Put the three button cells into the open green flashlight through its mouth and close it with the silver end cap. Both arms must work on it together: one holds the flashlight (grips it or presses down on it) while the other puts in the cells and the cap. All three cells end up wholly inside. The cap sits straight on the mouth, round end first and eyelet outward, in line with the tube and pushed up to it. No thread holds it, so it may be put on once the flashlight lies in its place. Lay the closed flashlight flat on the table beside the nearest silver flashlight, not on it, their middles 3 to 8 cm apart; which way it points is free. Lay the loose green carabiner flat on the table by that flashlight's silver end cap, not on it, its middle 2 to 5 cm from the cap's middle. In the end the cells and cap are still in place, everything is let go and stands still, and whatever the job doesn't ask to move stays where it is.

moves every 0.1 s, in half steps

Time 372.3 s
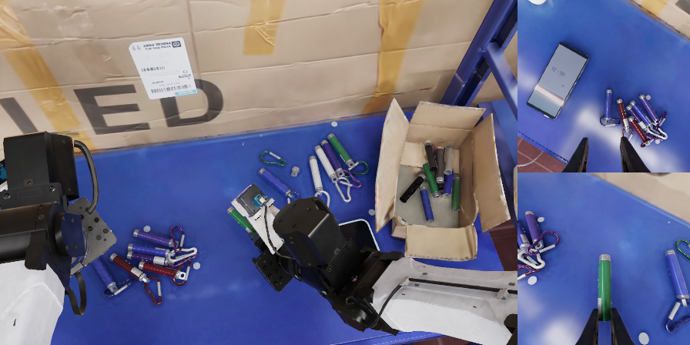C562 R495677317447566553569497573013 L436649301472591530575501567032

R487496490499492510490
R487496488499492508490
R487496488499492508490
R487498488499492508490
R487498488499492508490
R489498489497492508490
R489498489497492508490
R489500489497492508490
R489500489497492508490
R489500489497492508490
R489500489497492508490
R489500489497492508490
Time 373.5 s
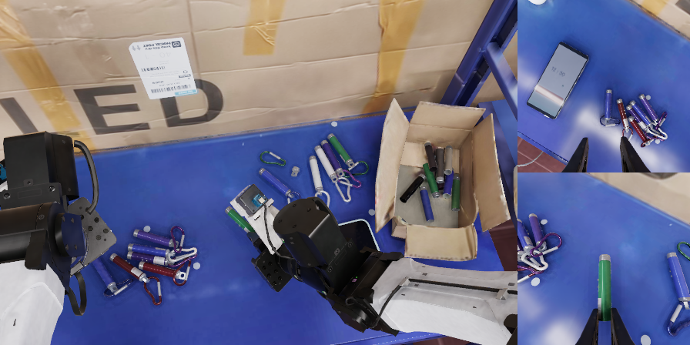C562 R495677317445565553568498573013 L436649301472591530575501567032

R491498491499494506490
R495498493500496504490
R496498498
hold
hold
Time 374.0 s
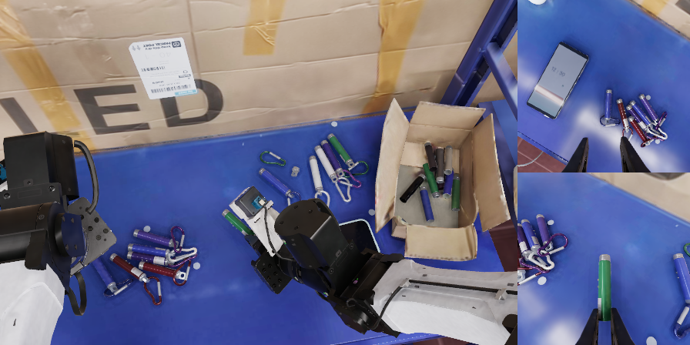C562 R494677316443564551566500575013 L436649301472591530575501567032

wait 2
R500506498
R502512498498500498490
R502512498
R502514498496500498490
R502514498496500498490
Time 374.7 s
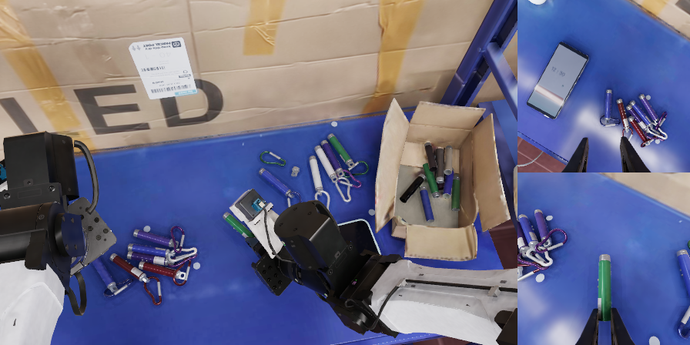C562 R494679316443565550566500575013 L436649301472591530575501567032

R502514498
R502516498497500496490
R502516498
R502512498
R502512498497500496490
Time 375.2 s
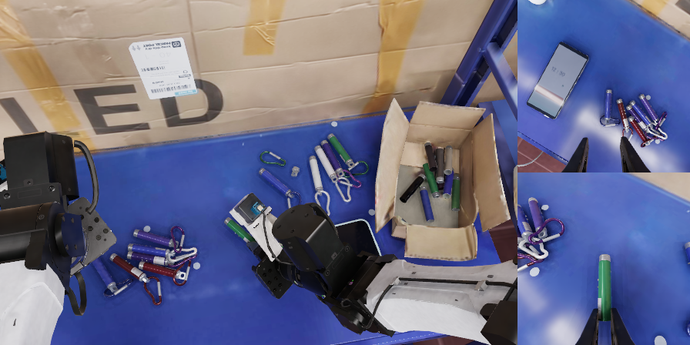C562 R494682315445568549566500575013 L436649301472591530575501567032

R502512498
R502514498
R504516498497500496490
R504514498
R502514498497500496490
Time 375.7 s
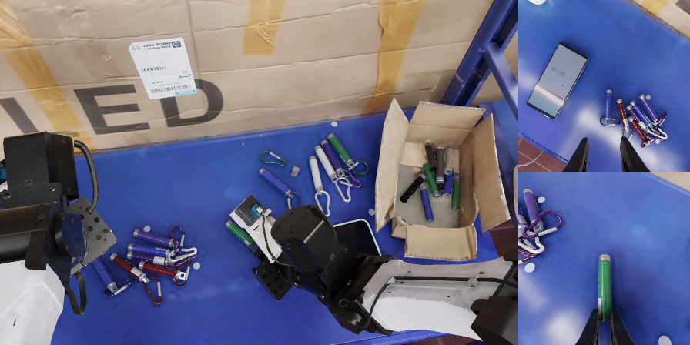C562 R495684315445569548566500575013 L436649301472591530575501567032

R504516497497500496490
R500500500500500500490
R500500500
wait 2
R500500498500500500514
R500500500500500500514
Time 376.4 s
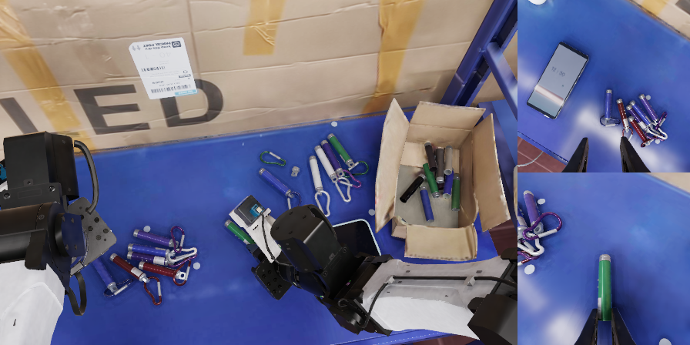C562 R494684315445568548566500575020 L436649301472591530575501567032

R500500500500500500512
hold
R500502498
R500502498
R500494500
R498486502502500502500
R496470503505500507500
R493454507509500509500
R497436510509500509500
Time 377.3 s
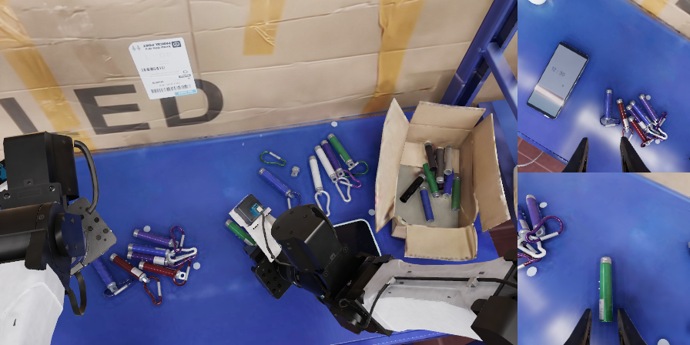C562 R494682316444567549566500575026 L436649301472591530575501567032

R501424512507500507500
R510426519503504506500
R513430526502508504500
R518448534497522506500
R520462537495534509500
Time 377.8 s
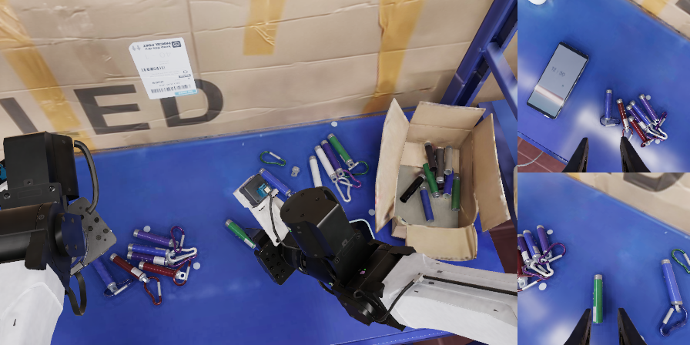C562 R495672319443564552569502573026 L436649301472591530575501567032

R523476541495546511500
R528478550494554513500
R528478556496556516500
R527480560496558518500
R529486558496558516500
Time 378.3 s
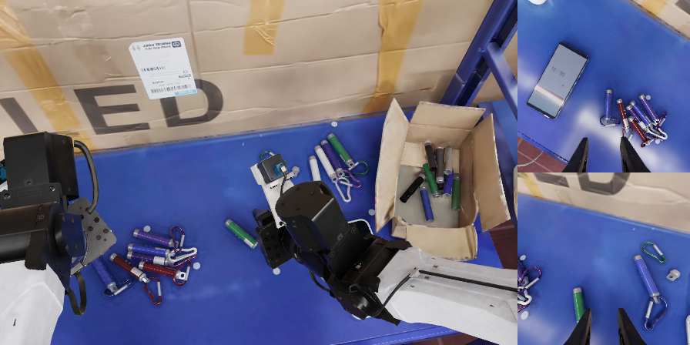C562 R499671325455562564585510551026 L436649301472591530575501567032

R531486558496560516500
R533484558496562516500
R535486559496562516500
R539490557496562516500
R542492555494562513500
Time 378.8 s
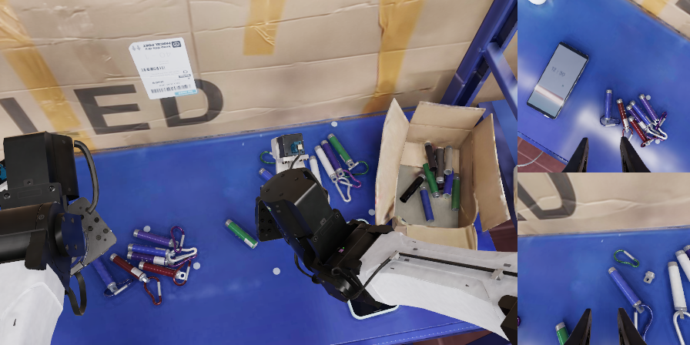C562 R502670334471561574596520521026 L436649301472591530575501567032

R542492553494562513500
R542490551494562513500
R545492548496562514500
R547496546495562511500
R545502544495558509500
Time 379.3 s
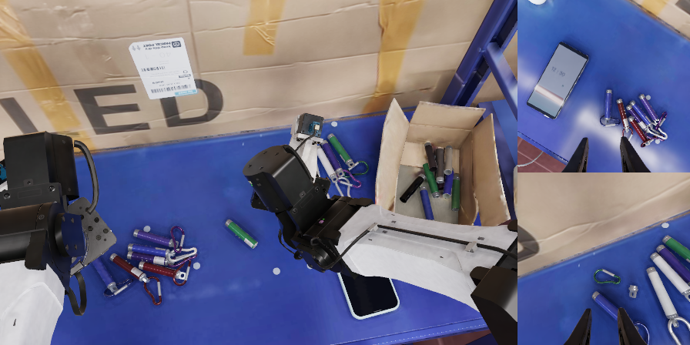C562 R506670343490562577595529489026 L436649301472591530575501567032

R544506539495552507500
R539506527498540504500
R534510518498526500500
R528512515500518498500
R522510517500512496500
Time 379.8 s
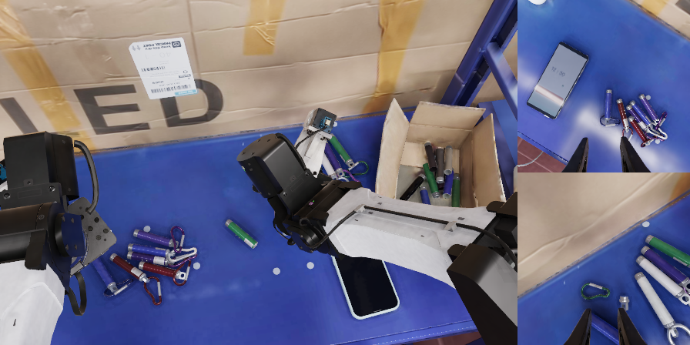C562 R510673347500565576591532473026 L436649301472591530575501567032

R518510518502510496500
R514506518504510497500
R512504518504508498500
R510506515504508498500
R512502516504508498500
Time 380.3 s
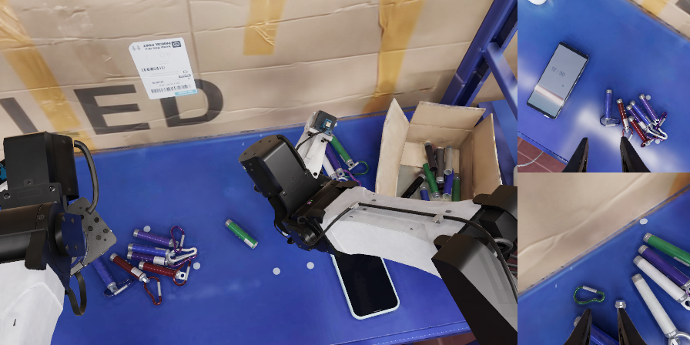C562 R510676348501565576591531472026 L436649301472591530575501567032

R511498511504508498500
R511496509504506497500
R511494509504506497500
R513496508502508496500
R513496508502508496500
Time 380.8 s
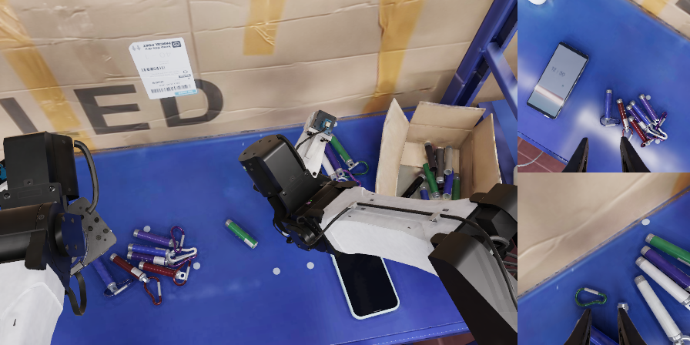C562 R510676349501564576590532472026 L436649301472591530575501567032

R513498506502508496500
R513498506502506496500
R515498506502506496500
R513498506502506496500
R515498506500508496500
R516500504501508494500
R516498504501508494500
R516500504501506494500
R516500504501506494500
R516500504501506494500
R516500504501508494500
R516500504501508494500
R516500504501506494500
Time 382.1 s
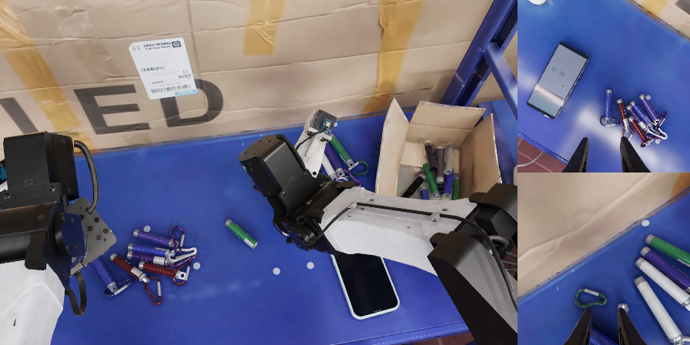C562 R510676349501564577590532472026 L436649301472591530575501567032

R514498504500506496500
R514498504500506496500
R514498504500506496500
R512498503500506496500
R512498503500506496500
R510498503500506496500
R510498503
R507498505
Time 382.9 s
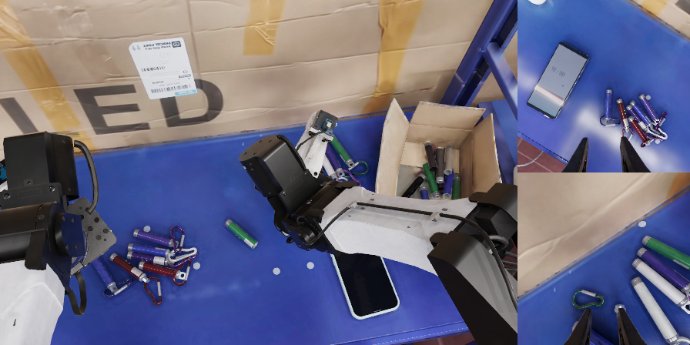C562 R511676349502564577590531471026 L436649301472591530575501567032

R507496505
R507496505
R505496505
R505496505
R505496505
R505496505
R507500505
R509506505500504498500
R509510505498504498500
R509514505498502496500
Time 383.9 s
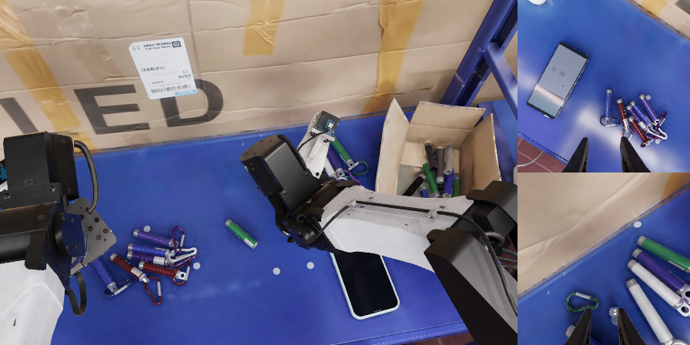C562 R512678349505565576590530469026 L436649301472591530575501567032

R506510503
R504510502498502498500
R502512500498502498500
R502510500
R502512500498500498500
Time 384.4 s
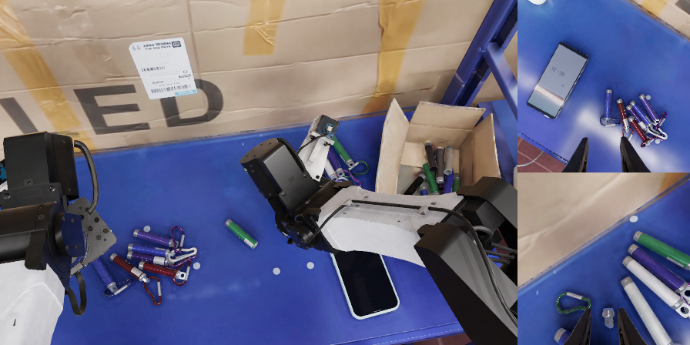C562 R513681349506566575591528468026 L436649301472591530575501567032

R502512500498500498500
R502508500
R502510500498500498500
R502510500
R502512500498500498500
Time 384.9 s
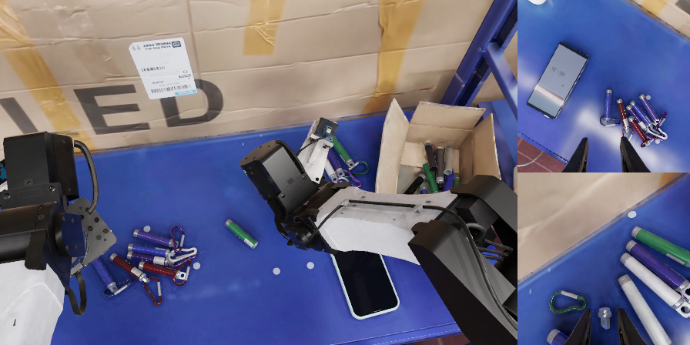C562 R514683349507567574591526468026 L436649301472591530575501567032

R502514500497500496500
R502514500
R500500500500500500500
R500500500
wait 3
R498502500
R496502500
R496502500498498502500
R496502500498498502494
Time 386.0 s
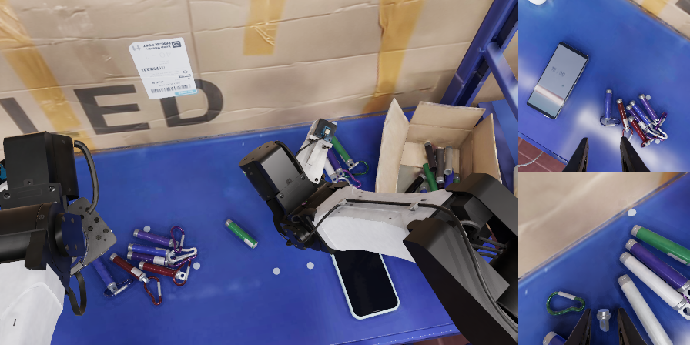C562 R514684349508567574591525467025 L436649301472591530575501567032

R496504500498498502494
R496502500
R496502500
R494502499
R496502500
R494502499
R494502499
R494502499
R494504499
R494502499
R496502500
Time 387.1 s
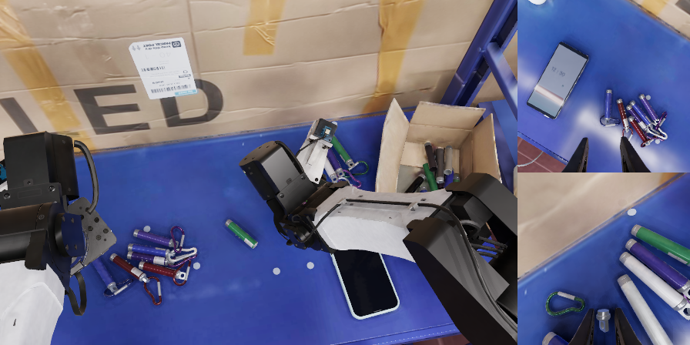C562 R514684349508567574591525467021 L436649301472591530575501567032

R496502500
R496502500
R496502500
R496502500
R496502500
R496502500
R496502500
hold
hold
hold
hold
R500502498
R500500498
hold
hold
R498500496
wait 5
R502498498
R502496500
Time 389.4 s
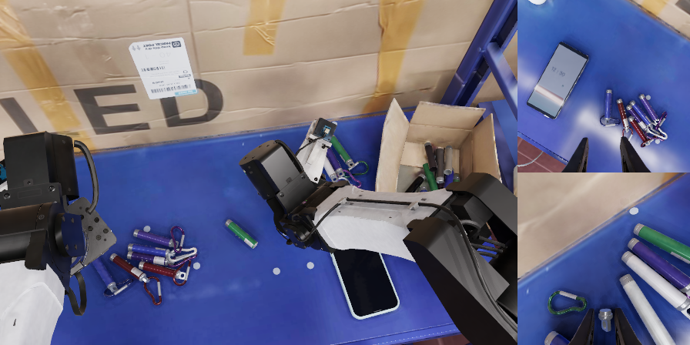C562 R513684349507568573591526468021 L436649301472591530575501567032

R502494500
R500492500
R500492500
R500492500
R500494500
